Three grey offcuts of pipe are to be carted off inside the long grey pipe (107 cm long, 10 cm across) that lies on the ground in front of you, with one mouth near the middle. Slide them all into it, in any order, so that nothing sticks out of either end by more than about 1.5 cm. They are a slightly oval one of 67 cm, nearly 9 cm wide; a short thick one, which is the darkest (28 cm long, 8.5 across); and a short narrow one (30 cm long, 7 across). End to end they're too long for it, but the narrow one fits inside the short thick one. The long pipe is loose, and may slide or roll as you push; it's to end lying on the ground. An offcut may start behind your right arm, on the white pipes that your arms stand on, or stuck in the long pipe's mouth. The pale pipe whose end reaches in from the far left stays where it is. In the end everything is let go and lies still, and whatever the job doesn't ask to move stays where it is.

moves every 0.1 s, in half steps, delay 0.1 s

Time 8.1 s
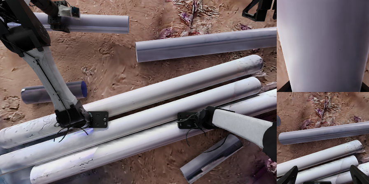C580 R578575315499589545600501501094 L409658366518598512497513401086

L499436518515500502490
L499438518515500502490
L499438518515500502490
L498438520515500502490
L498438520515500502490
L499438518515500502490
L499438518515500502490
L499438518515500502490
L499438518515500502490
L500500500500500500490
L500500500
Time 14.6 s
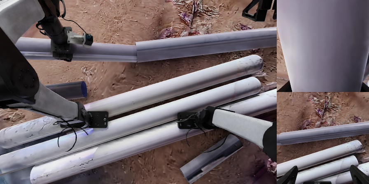C580 R578575315499589545600501501094 L423640318484599495514497401086

L496498495
L496498495
L496498495
L496498495
L498498496
L498498496
hold
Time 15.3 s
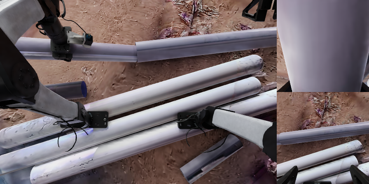C580 R578575315499589545600501501094 L422640318483598495514497401086

hold
hold
hold
hold
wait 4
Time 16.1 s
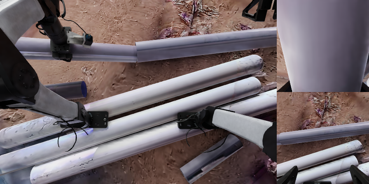C580 R578575315499589545600501501094 L422640317483598495514497401086

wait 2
L503500502
L505500503
L511500504503500499490
L515500506505500496490
L519502507505500491490
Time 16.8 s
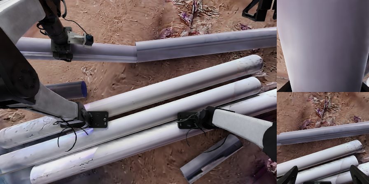C580 R578575315499589545600501501094 L423640317483598495514497401086

L521506508505500487490
L524516510506500482490
L526526511506500478490
L526538511505500475490
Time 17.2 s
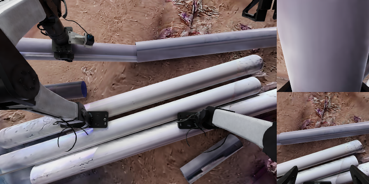C580 R578575315499589545600501501094 L424640317485599496514498401086

L526546511505502475490
L525554512506502474490
L526562511505502473490
L531570514504504470490
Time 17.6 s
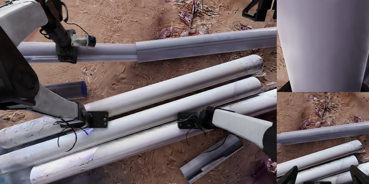C580 R578575315499589545600501501094 L426644317492600498515499401086

L535574516504504470490
L537572517506504471490
L535568516505504473490
L530556515505502475490
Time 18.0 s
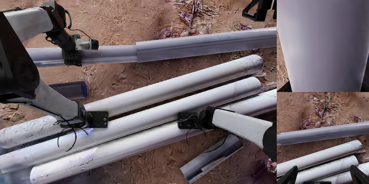C580 R578575315499589545600501501094 L430653317502600499514498401086

L525548512503502479490
L519534511503502483490
L514526508502502485490
L512522507501502487490
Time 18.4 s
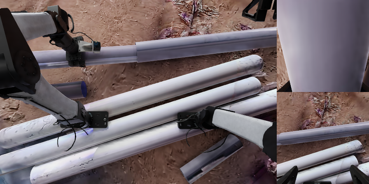C580 R578575315499589545600501501094 L432658318507600500514499401086

L511520504500502488490
L511520504500500488490
L511520504500500488490
L511520504500500488490
L512520503500500488490
L512520503500500488490
L512520503500500488490
L512520503500500488490
L511520504500500488490
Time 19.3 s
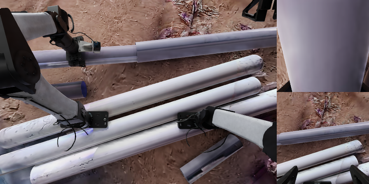C580 R578575315499589545600501501094 L432658318507600501513500401086

L510518503499500490490
L508514502499500490490
L508512502501500491490
L507512504501500491490
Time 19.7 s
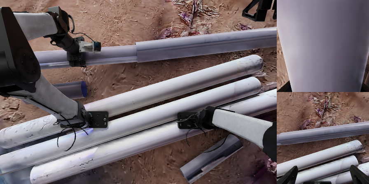C580 R578575315499589545600501501094 L433659319509600500513499401086

L505512503500500493490
L506512501500500493490
L506512501500500493490
L506512501500500493490
L506512501500500493490
L506512501500500493490
L506510501500500493490
L504506500
L504502500
hold
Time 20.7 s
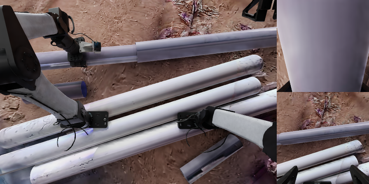C580 R578575315499589545600501501094 L433660319511599500514499401086

hold
L515504502
L528506503
L559510507500500496490
L586514511
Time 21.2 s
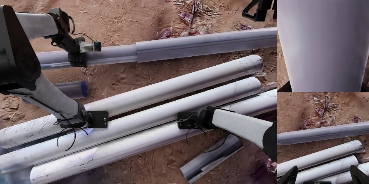C580 R578575315499589545600501501094 L435660319512599501513499401086

L608518514500500493490
L616520515499498490490
L609520513498496492490
L602518511497496494490
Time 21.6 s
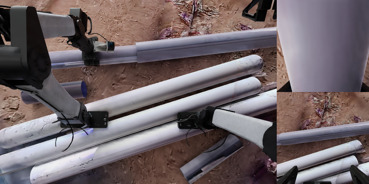C580 R578575315499589545600501501094 L450663321514599501512499401086

L588512512
L575506514
L556502515
L545502515
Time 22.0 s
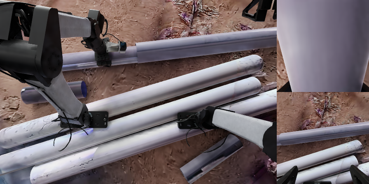C580 R578575315499589545600501501094 L462665322515599499513497401086

R515506497498502499500 L531502514
R530514497497506498500 L525502512
R564530489493512496500 L521502512504498498514
R593544483489518496500 L521502512504498498509
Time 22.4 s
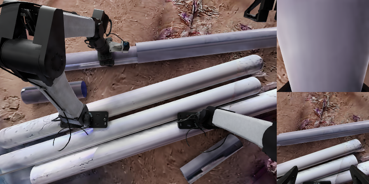C580 R581577314500590544600501498094 L465665322515599499513497401086

R613552473489520496500 L521502512504498498508
R618554469490518494500 L516504509
R612556459489514496500 L508488507
R609554453489514496500 L503472506
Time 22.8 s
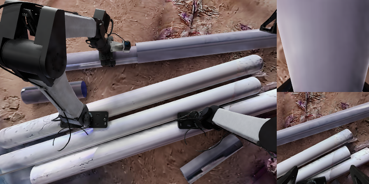C580 R599585308509593536598498482094 L466665323516599500513498401093

R603554442489514498500 L493432505
R599556433490512501500 L483394502500500500500
R590556421490512501500 L462368498501498498496
R582556416491512504500 L441366491498496499500
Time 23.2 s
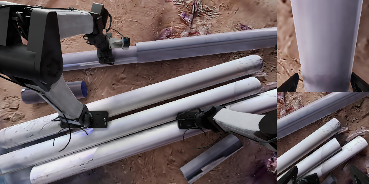C580 R617594296513595527595496468094 L465656324516599502514499401093

R571556407493512505500 L413392474493492496482
R564556403493512505500 L398418461490490494484
R552560396493512508500 L383448455489490491473
R542558393495512509500 L378462459491490488481
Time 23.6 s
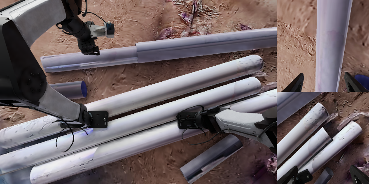C580 R630603278514597519589496455094 L450640324519598505522500402071

R529558387497514510500 L376472467496490486472
R518558386498514511500 L377478472500490484481
R505558385501512510500 L378486475500492484471
R496558384503512511500 L380494476498492483481
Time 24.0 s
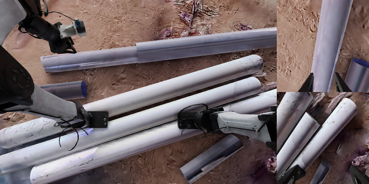C580 R635612257511598514582499443094 L427636319524597507535498406035

R481560387505514512500 L381502474497492482477
R470560390505514512500 L382504472496492479486
R455560395507514511500 L384502472498492480485
R446558399510514511500 L386502473498492480494
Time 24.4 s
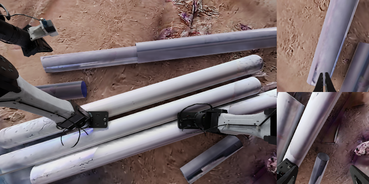C580 R632622236508599512573503431094 L403635317529595511544497410003

R433560405511514509500 L392514471496492479500
R423560413514514508500 L393526472495490476500
R412564428515516506500 L405552472495490476500
R409566437517516503500 L417570472495490476500
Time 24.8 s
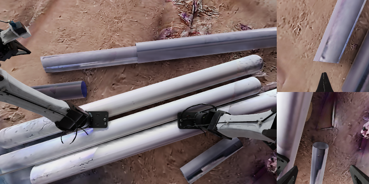C580 R621631217505599514561508421094 L380638314533593516552496415000

R414572457518514501500 L441592475496494479500
R424576472516510500500 L455606483497496482500
R452568491513502498500 L477606489497498485500
R473558503509498496500 L483600497499500490500
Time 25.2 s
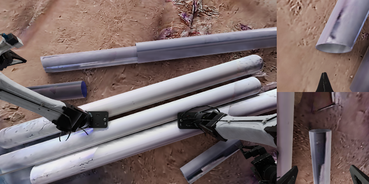C580 R606643208504598520549515414094 L367653310540590516557489418000

R493538508506494494500 L492570502
R498524511506496494500 L495544504
R501512510506496497500 L497522505
R499506513508498498500 L501514503
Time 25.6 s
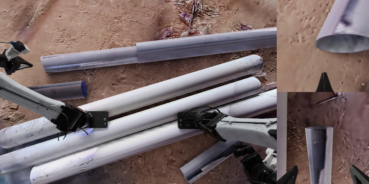C580 R604649207505598520550515415094 L366663310542589515556488418000

R495504516510498499500 L504512500
R494502518509498501500 L505512499
R493502519511500502500 L507512500
R493502519511500502500 L508512498
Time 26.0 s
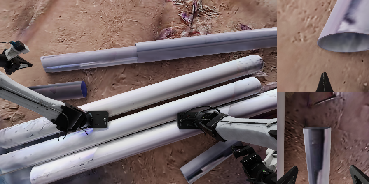C580 R605649206506598519551513415094 L365663310541590516557490418000

R493502519511500502500 L508510498
R493502519511500502500 L508510498
R493502519511500502500 L508510498
R493502519511500502500 L508510498
R493502519511500502500 L508510498
R493502517508500502500 L508510498
R492500514506500501500 L508510498
R494500510 L508510498
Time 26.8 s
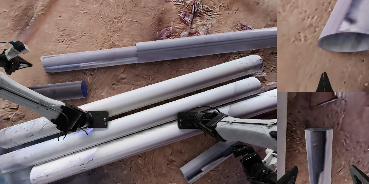C580 R605650208506598521551515415094 L365663310541590517557490418000

R494498510 L509508496
R495498509 L507502495
R493498508 L506498497
R493498508 L506498497
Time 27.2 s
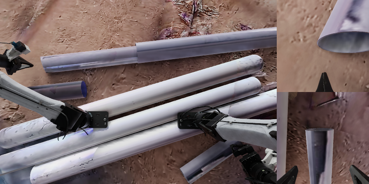C580 R605650208507597522551515415094 L365665310542589516556489418000

R493498508 L506498497
R495498509 L506498497
R495498509 L506500497
R496498507 L506500497
R496498507 L505500496
R497498505 L504500498
R497498505 L504500498
R497498505 L504500498
R497498505 L504500498
R497498505 L504500498
R497498505 L504500498
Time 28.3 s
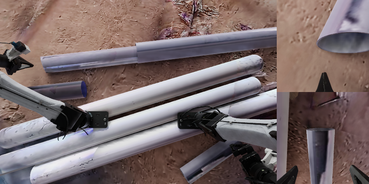C580 R604650208506597522551516415094 L366664310542589516556488418000

R498498503 L504500498
hold
hold
hold
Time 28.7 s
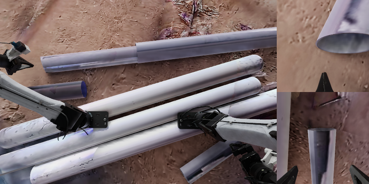C580 R604650209506597523551517416094 L366664310543589516556488418000

R497502501 L510500499
R497506501 L519500499
R495516501 L542500499
R495524501 L559496502
R494538499 L575480514505502503500
R498548496 L580466530510502506500
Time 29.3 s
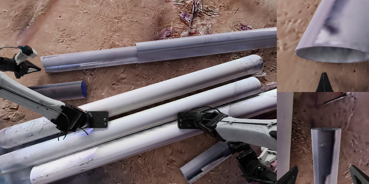C580 R602652211505597525551519416094 L375668306549586512555480419000

R500560493 L592464540514504504500
R503566490495498497500 L602470539514504499500
R507562488493498496500 L609476539512502495500
R509556484491500495500 L628476538512504488500
